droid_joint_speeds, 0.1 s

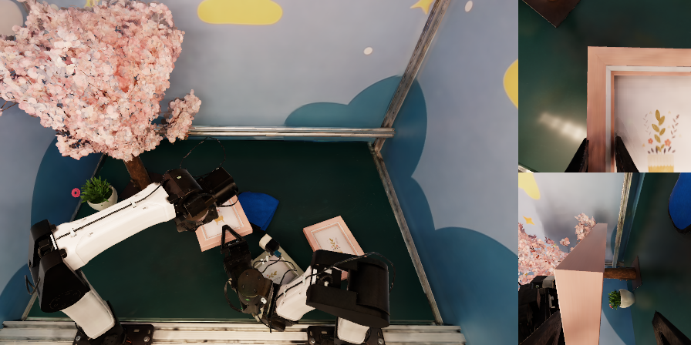R joints 75 97 24 73 51 89, 220 10 165, 92 40 -1, -1 -2 -100, 85. L joints -50 97 92 -77 -26 -74, 269 101 195, 41 20 -89, 42 -91 -1, 25. Camera -130 -75 868, 64 0 -77, 1 -100 0

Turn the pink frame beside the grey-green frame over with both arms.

[-0.03, -0.02, 0.03, -0.04, -0.02, 0.01, 0.14, 0.00, 0.00, 0.00, 0.00, 0.00, 0.00, 1.00]
